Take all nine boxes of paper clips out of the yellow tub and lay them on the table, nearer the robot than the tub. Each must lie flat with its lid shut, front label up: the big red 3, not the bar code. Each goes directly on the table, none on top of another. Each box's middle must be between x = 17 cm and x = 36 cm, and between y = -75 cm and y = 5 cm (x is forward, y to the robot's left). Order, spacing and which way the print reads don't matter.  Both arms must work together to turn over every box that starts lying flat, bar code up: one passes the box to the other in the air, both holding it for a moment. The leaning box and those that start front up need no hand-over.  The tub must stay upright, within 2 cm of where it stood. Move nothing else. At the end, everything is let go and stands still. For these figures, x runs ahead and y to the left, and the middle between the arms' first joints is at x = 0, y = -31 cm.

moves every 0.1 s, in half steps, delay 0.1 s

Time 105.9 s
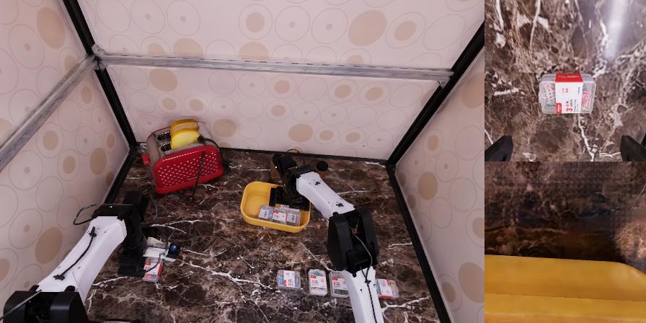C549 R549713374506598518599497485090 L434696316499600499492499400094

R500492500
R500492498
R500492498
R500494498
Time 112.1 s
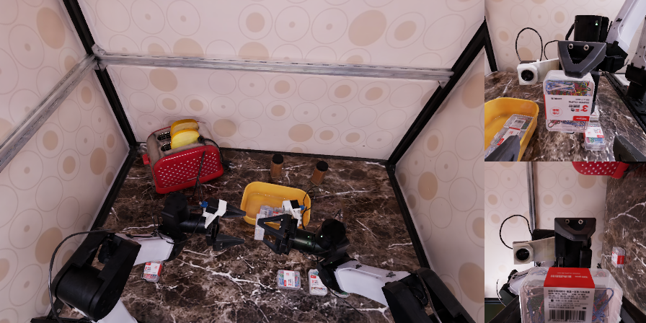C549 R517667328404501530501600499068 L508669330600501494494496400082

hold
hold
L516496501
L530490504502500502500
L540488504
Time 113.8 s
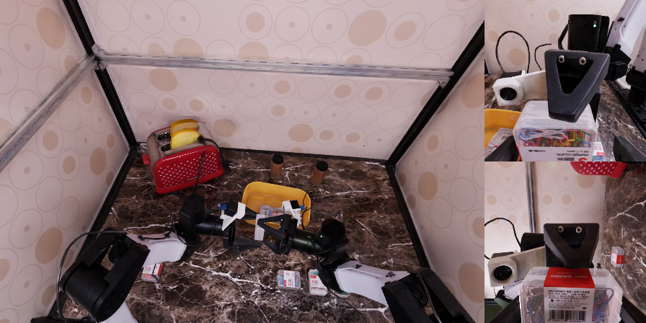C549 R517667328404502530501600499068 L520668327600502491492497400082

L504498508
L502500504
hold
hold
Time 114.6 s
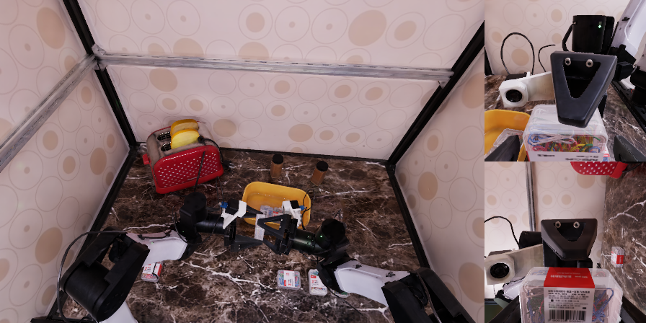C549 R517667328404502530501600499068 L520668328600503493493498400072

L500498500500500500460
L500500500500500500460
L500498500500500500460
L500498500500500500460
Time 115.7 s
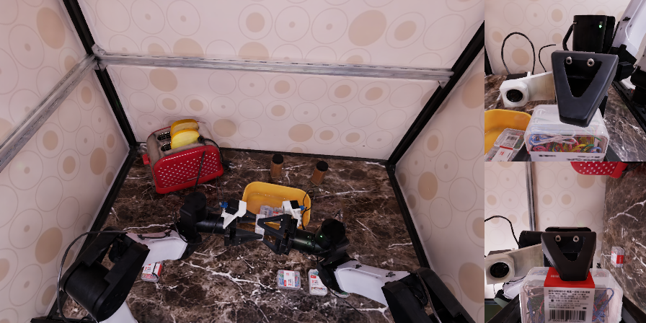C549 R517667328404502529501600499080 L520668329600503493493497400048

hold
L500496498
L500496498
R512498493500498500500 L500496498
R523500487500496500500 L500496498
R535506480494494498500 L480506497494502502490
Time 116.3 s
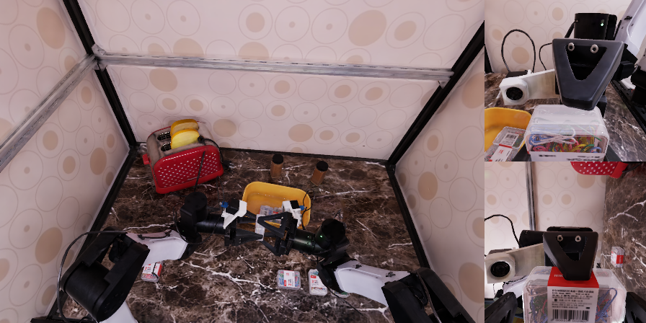C549 R518667328404502529501600499091 L520668329600503493493496400048

R546514473490492497500 L462518494486504505490
R546516475494484492500 L441526486487502519490
R541518478499474484500 L425530481490500533490
R537518492510466475500 L406536466497500556490
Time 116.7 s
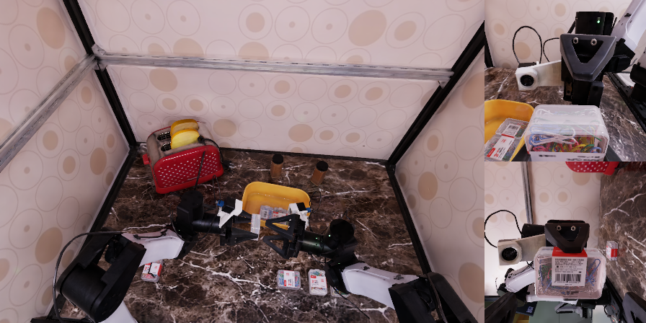C549 R524670327404505526504600496091 L515670330600507495495494400048

R530510504520460467500 L392550457498504574490
R528510508526460464500 L371574446494506594490
R530524502522462459500 L344594433491508612490
R533548490515460455500 L319592417491510624490
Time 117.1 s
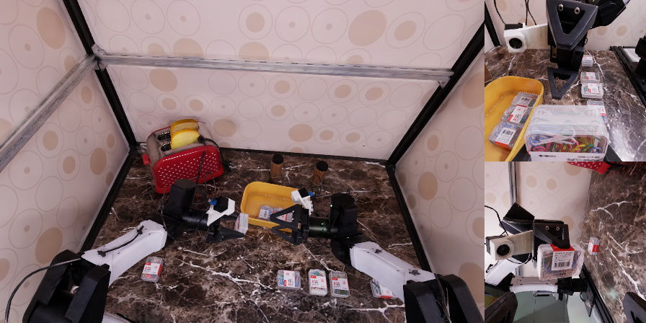C549 R528668333403517515519597513091 L505671330596529499499498400048

R537562488509458450500 L302580402492516632490
R543560487511452447500 L298576402496518632490
R549554485517448443500 L301576408498518630490
R557550483522440437500 L321584415495514622490
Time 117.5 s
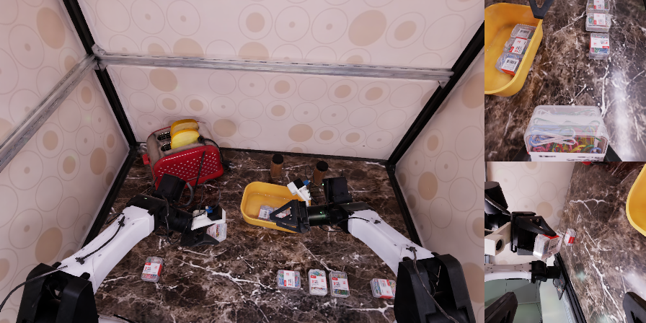C549 R531673338407536504535589528091 L485680328570572503501504400048

R561548480522436433500 L346588433493510610490
R563546480524434433500 L369586448494504598490
R563542482524436435500 L383584451497502590490
R559538488522440439500 L410578457496498568490
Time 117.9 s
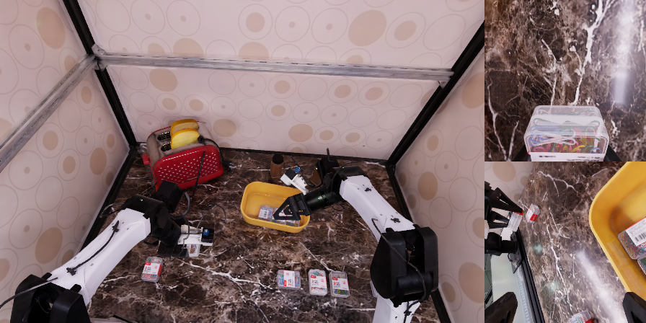C549 R537677346423563493549566557091 L464691322525597504493506400048

R552536495521444443500 L432570468497496550490
R546534497517450447500 L459570480498494528490
R544534497513454449500 L479574485497494512490
R546532503515456447500 L487576481494494506490
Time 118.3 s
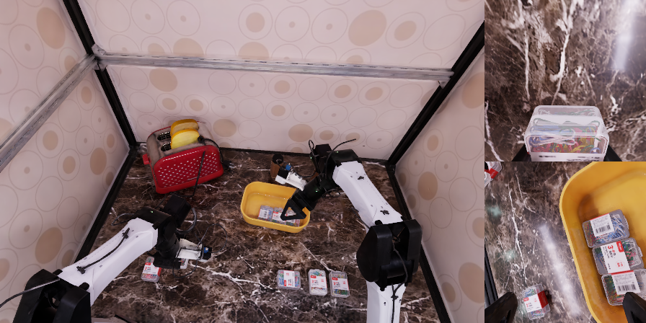C549 R543681352445583492546538580091 L456702318502600506490506401048

R548530507517456445500 L489574479490494503490
R538530506515460451500 L489564475488494503490
R528528506512464459500 L488556469486496505490
R514536503502474472500 L488538469486496505490
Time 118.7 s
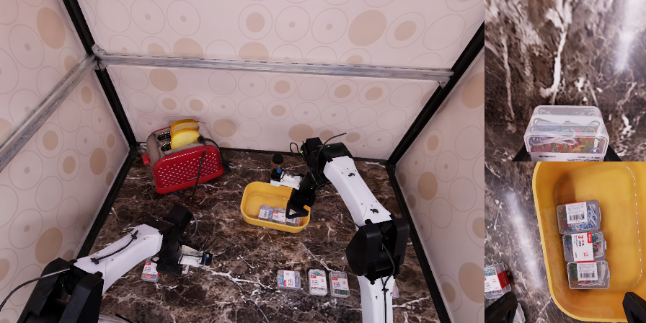C549 R547683358468595498534514593091 L455711318501600505490505401048

R504542502495484484500 L488526469488496505490
R498546500490492491500 L488516471488496503490
R494546496486498493500 L488516469486496503490
R495530490488500495500 L486514467486496503490
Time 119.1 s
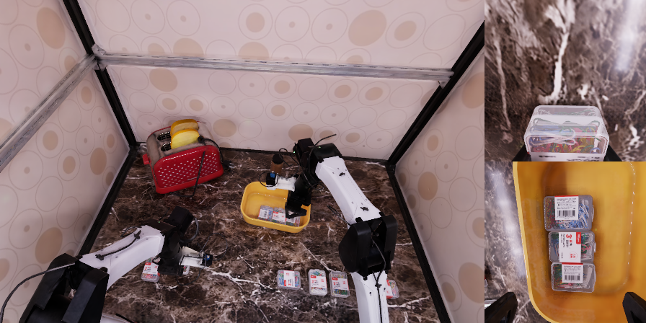C549 R547689361476597499527508596091 L455714318501600506490506401048

R497518486490500497500 L488514465486496505490
R499508482490502497500 L490514467486496503490
R503506480488502497500 L491508475488496503490
R503506476488502497500 L493504484492498502490
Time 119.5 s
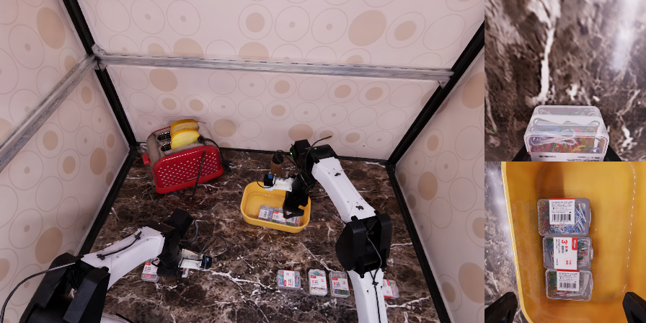C549 R546691362476597499526507596091 L454715316500600503491503400048

R503506476488502497500 L497502486494498502490
R503506478488502497500 L497502486494498502490
R503506480488502497500 L497502486494498502490
R503506484490502497500 L497502488494500502490
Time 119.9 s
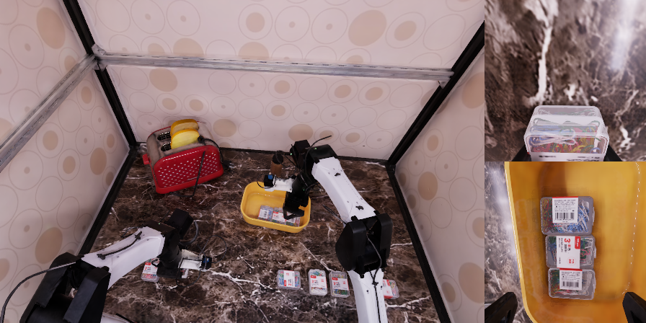C549 R546691361477597497526509596091 L454715316499600502492502400048

R502504492494502500500 L497502488494500502490
R500502498 L497502488
L499502490
L500502494
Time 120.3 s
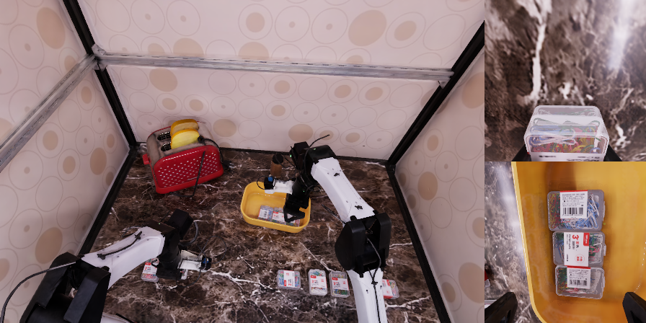C549 R547692359478597494526512596091 L454715315499600501493501400048

L500502494
L498502496
L500502496
L500502496
L500502496
L500502496
hold
R487512513508498498495 L500500496498500500526
R477528523514496497495 L498498496498500500526
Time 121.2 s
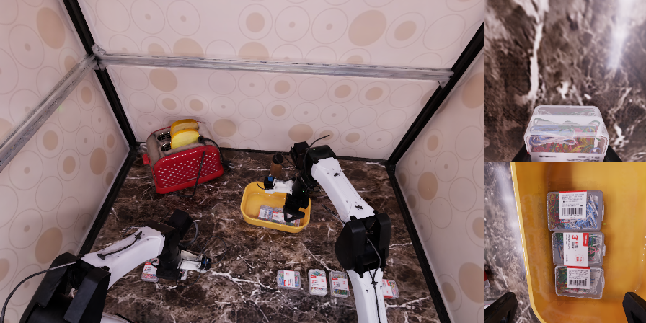C549 R546692360477597494526512596091 L454715315498600500493500400049

R473546522512496497500 L498490496498500500524
R473556518510496497500 L503478514508500496500
R481558519508498498500 L505460516508502496500
R487564519506500496500 L505444518510502497500
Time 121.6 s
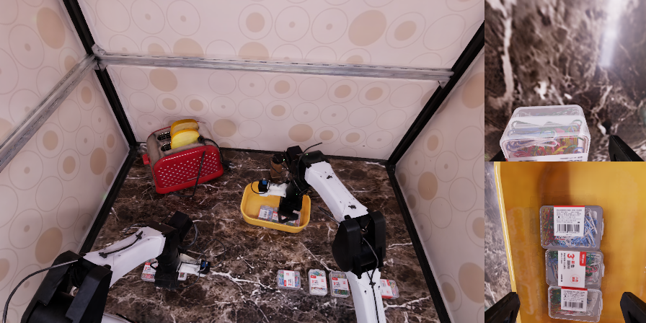C549 R542698361477597497524509597087 L453715311497600494493493400074

R491560515 L494422530514502497500
R491558511 L484408539518500495500
R496542508 L484424539518502495500
R500530508 L474438536516504495500
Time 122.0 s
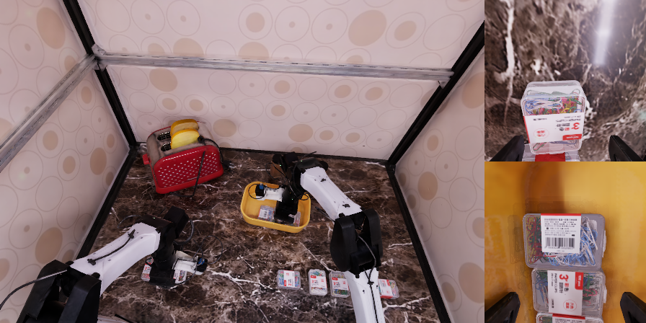C549 R540706362477597498524508597087 L451707310497600492494491401074

R502522508 L468450534516506497500
R504520504 L466450540518506497500
R506522500 L471450544522506497500
R506522498 L477454545524508497500
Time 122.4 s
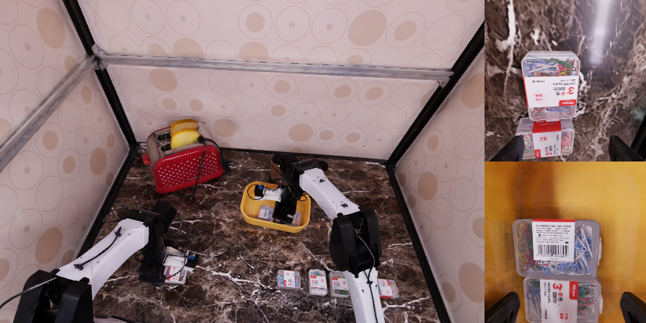C549 R540707364476597500524506597087 L445702310498599489496489401074

R506522498 L479458543524508497500
R506520498 L484462541524508497500
R508520504 L489466543524506499500
R508522508500500494500 L495470544524506499500
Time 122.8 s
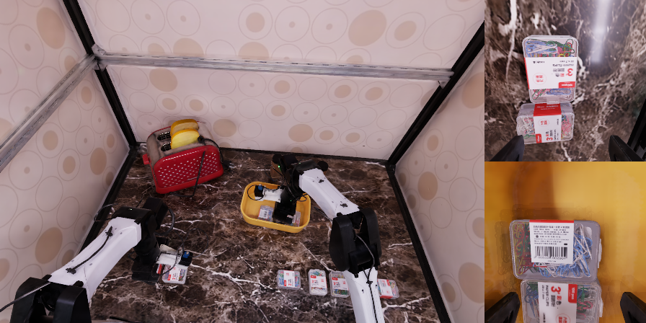C549 R540708364476597500524506597087 L442700310499599489494489401074

R507520510 L497472544524504499500
R509518515510500493500 L497474544524504499500
R509512519519500491500 L499474544524502499500
R509510515518500493500 L499474544524502499500
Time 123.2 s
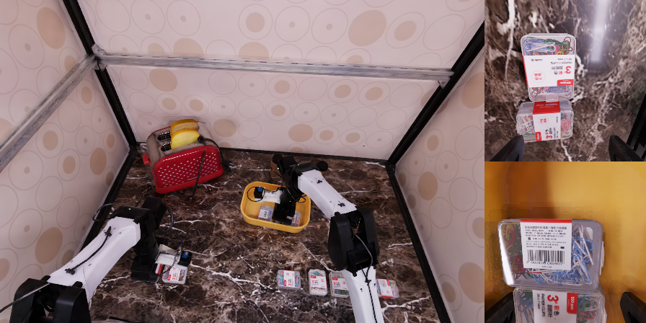C549 R540712364478597500524506597087 L442699310499599489493489401074

R507496512514500493500 L500478540522502499500
R506494508510500495500 L498488530516502501500
R504494506506500494500 L497496520510502503500
R504492506506500496500 L497500512
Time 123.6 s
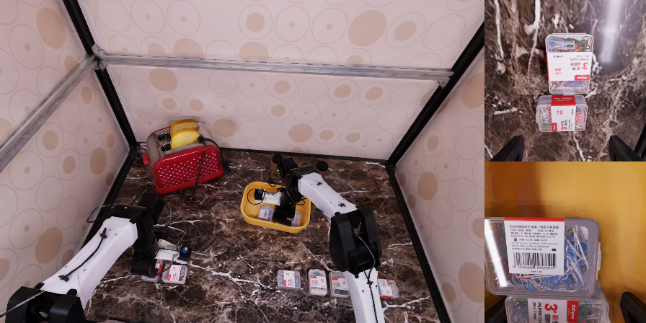C549 R540713365479598504525501597087 L442697314500600497492497400074

R504492506506500496500 L498500506
R504492504506500496500
R504492504
R504492502
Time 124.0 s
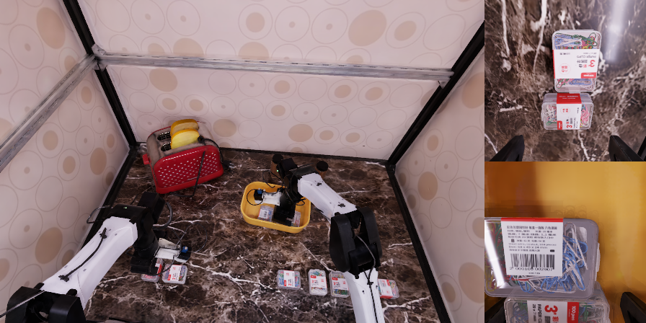C549 R540713365480598505524499597087 L442697316499600499492499400074

R502492502
R502490502
R500490500
R500490500
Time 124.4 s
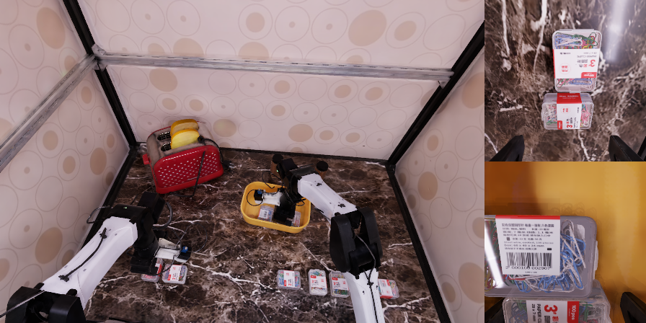C549 R541713366481598506524498597087 L442697316499600499492499400074

R500492500
R500492500
R498496500
hold
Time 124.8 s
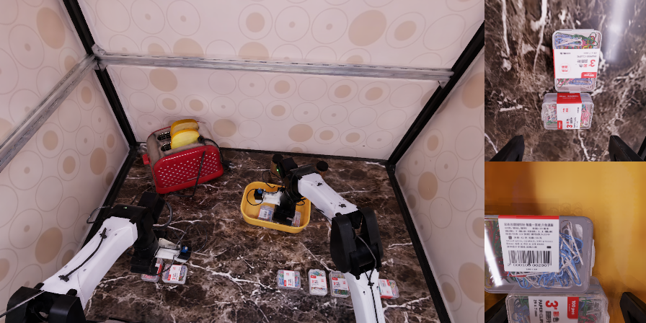C549 R541712366481598507524498597087 L442697316499600500492499400074

hold
hold
R500500498498500500460
R500500498498500500460
R498500502500500502460
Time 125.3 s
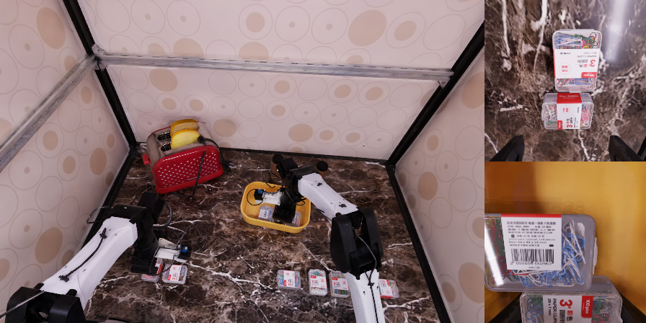C549 R541712365481598507524498597068 L442697316499600500492500400074

R498500502500500502460
R498500502500500502460
hold
R500486496498500500490
R503474490494500500490
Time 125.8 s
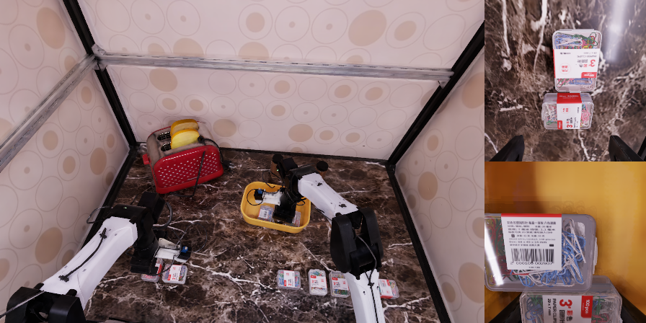C549 R541712365481598506524498597068 L442697316499600500492500400074

R503458488494500500490
R505446486494500500490
R505430482494500500490
R505414482
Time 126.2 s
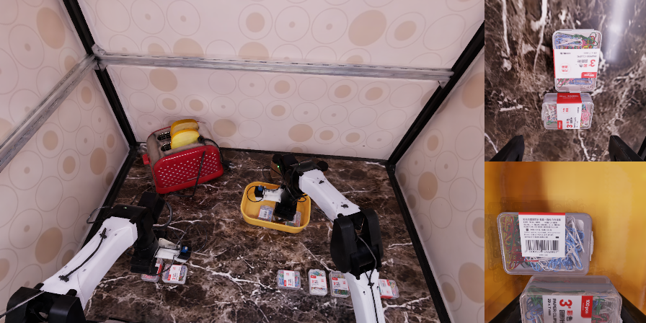C549 R541707365482598505524500597068 L442697316499600500492500400074

R497398476498500500490
R490390469502498502490
R479406449504496502490
R466422432508494502490
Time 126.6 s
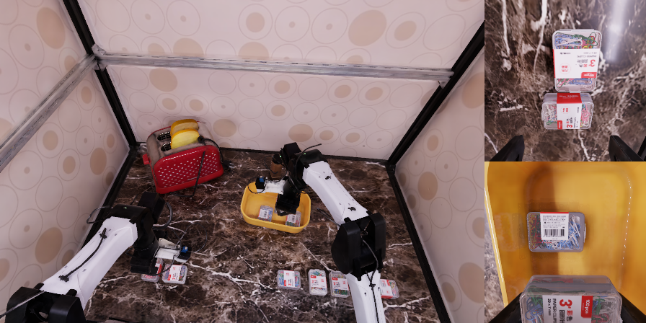C549 R541692364481598506524498597068 L442697316499600500492499400074

R453454407506492502490
R450480397504492502490
R449500383504492502490
R447508375504494502490
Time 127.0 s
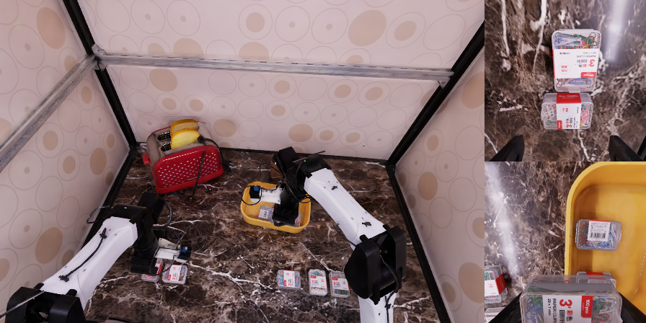C549 R535683347480598506519498598068 L442697316499600499492499400074

R446508369506494502490
R444504372508494502490
R450514403512498505490
R456528427512500505490
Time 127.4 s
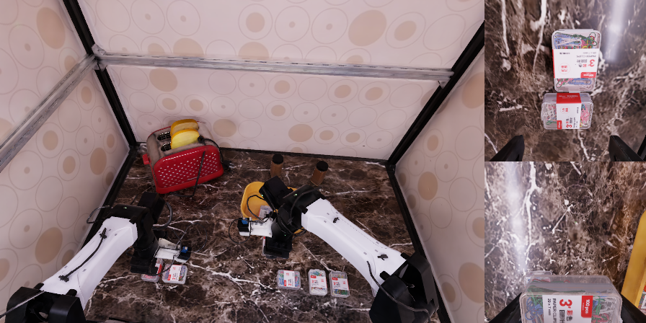C549 R526684322479598503511499599068 L442697316499600499492499400074

R468562462510502505490
R473588482510500505490
R482600497508502502490
R486598503508502502490
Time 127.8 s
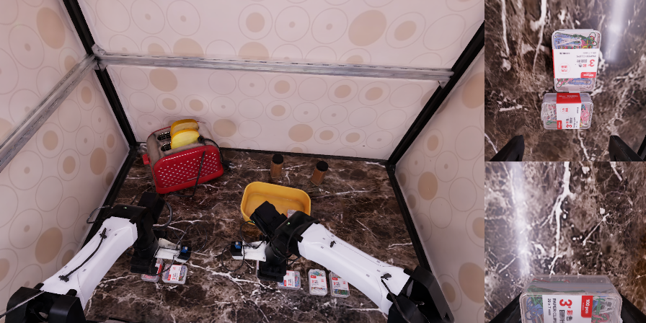C549 R523693311478597503509499600068 L442697316499600499492499400074

R485586511508502500490
R489586511506500500490
R496584506502500496490
R504580496500500494490
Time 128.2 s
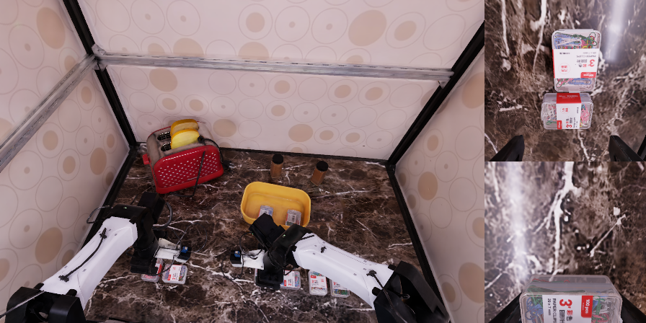C549 R522704311477597504510498600068 L442697316499600499492499400074

R504558498500500494490
R502540500
R500528502
R502526500
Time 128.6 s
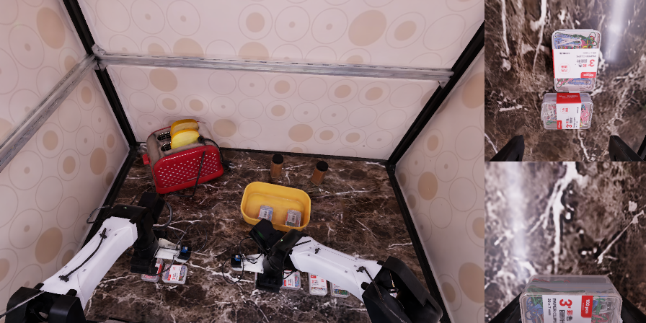C549 R522709311477597504510499600068 L442697316499600499492499400074

R504526498
R504524496498500494490
R504518496
R502508498
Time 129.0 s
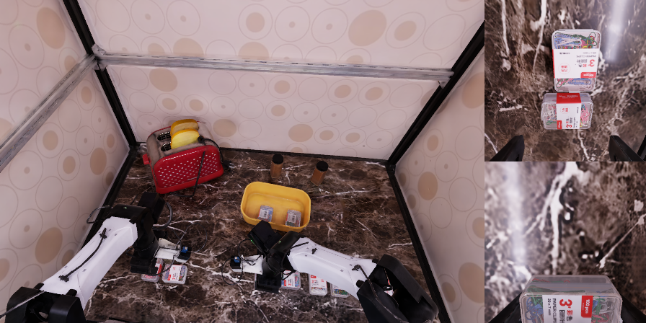C549 R522712311479598504510498600068 L442697316499600499492499400074

hold
hold
hold
R502498498500500500527
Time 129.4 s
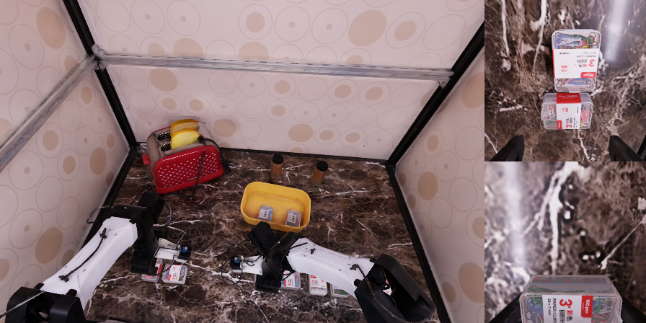C549 R522712311479598504510498600068 L442697316499600499492499400074

R502498498500500500527
R504494496498500498524
R506490494
R508476492496500498500
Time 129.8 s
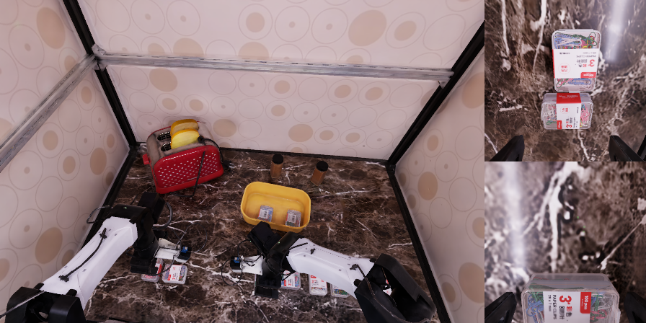C549 R522712311479598504510498600094 L442697316499600499492499400074

R511462491496500496500
R510440499
R508418508502502500500
R507406524506522502500
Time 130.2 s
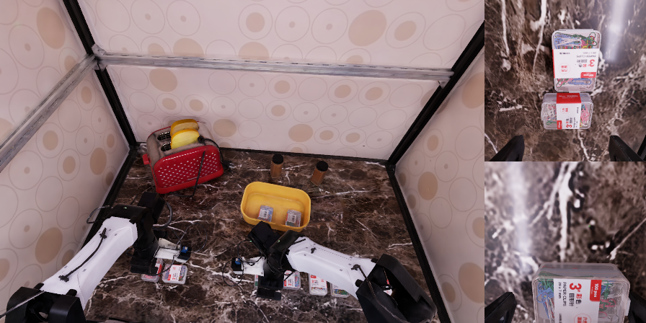C549 R524710309483598501510501600094 L442697316499600499492499400074

R510408537506542500500
R515412547504564498500
R519414555502580498500
R520418561502586498500
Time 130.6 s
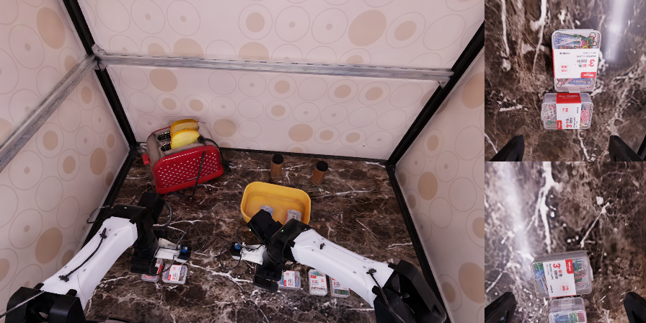C549 R523698314482598507527498596094 L442697316499600499492499400074

R520424563502586500500
R520448569500586498500
R524472576498588498500
R527494582496590496500
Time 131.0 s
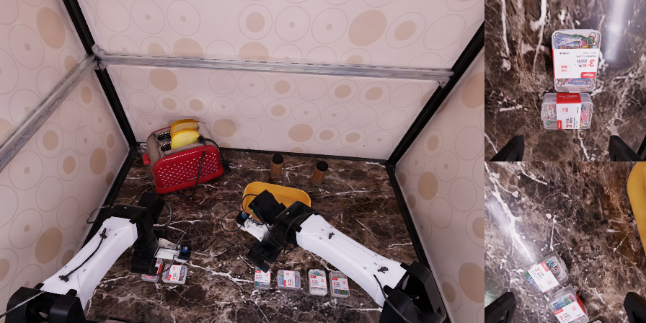C549 R523687323484598515563498578094 L442697316499600499492499400074

R531500586496594494500
R529496592498594496500
R529492592500596496500
R531492590500596496500
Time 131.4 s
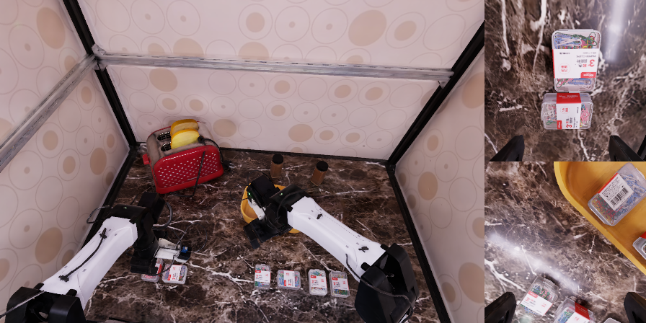C549 R525688336493598518590498543094 L442697316499600499492499400074

R533494586498596494500
R529496582498590496500
R528498576498584496500
R522510561500564498500
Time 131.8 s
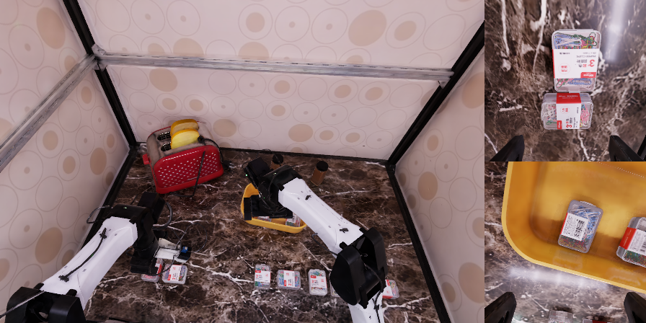C549 R525687351500598519600499501094 L442697316499600499492499400074

R519518553502546498500
R518532533500528496500
R516538529500516496500
R517526521500510496500
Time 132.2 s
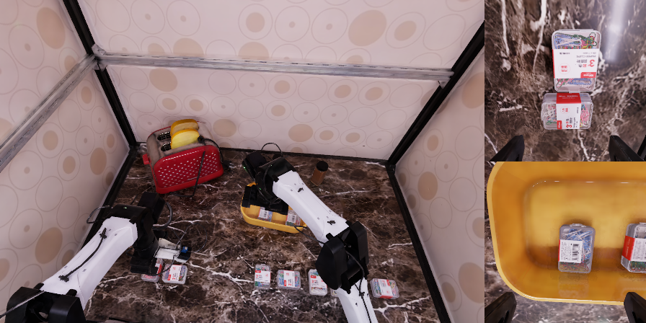C549 R524691358504598518598500479094 L442697316499600499492499400074

R515514519502506496500
R515506517502506496500
R515504515504504496500
R515504515504504496500
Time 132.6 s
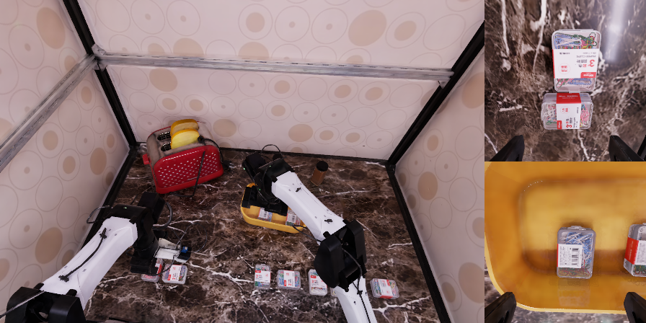C549 R524693359504598517597500478094 L442697316499600499492499400074

R515502515
R513502511
R510502507
R504502504
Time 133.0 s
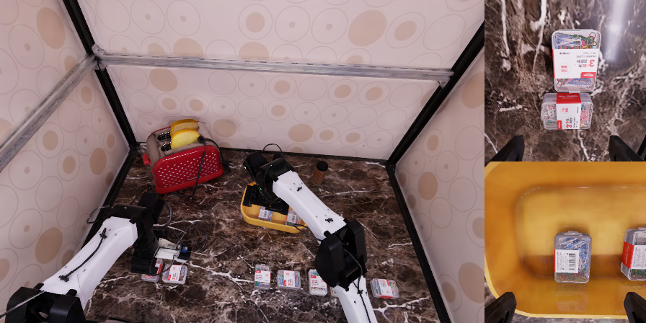C549 R526693360505598519597499476094 L442697316499600499492499400074

hold
hold
hold
hold
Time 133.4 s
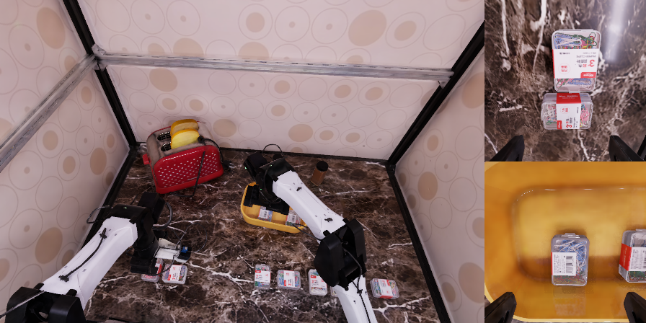C549 R526694361506598519597498476094 L442697316499600499492499400074

hold
hold
hold
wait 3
R502522506500500502478
